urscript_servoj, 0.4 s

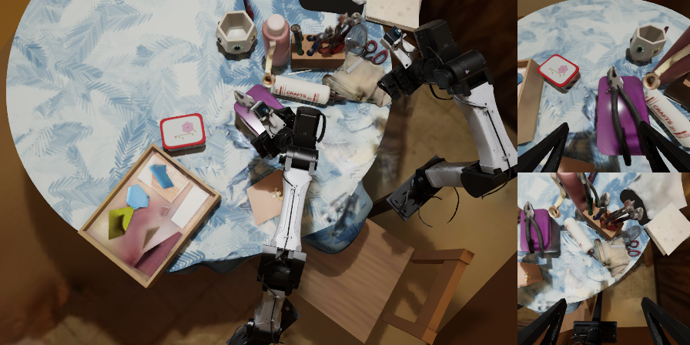R joints -13 77 97 -84 -7 -12, 278 -354 297, 46 2 -89, 1 -100 -1, 95. L joints -52 125 114 -46 -38 -44, 414 -46 173, 76 5 -65, 6 -100 0, 92. Camera 148 192 1387, 14 -12 -98, -65 -76 -1
servoj([-0.2249, 1.3507, 1.7012, -1.4595, -0.1195, -0.2143]) # right
rq_move(0) # right
servoj([-0.9012, 2.1755, 1.9861, -0.8000, -0.6682, -0.7687]) # left
rq_move(8) # left

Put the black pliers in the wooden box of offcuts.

servoj([-0.9245, 2.3457, 2.1870, -0.8393, -0.7354, -0.8027]) # left
rq_move(22) # left
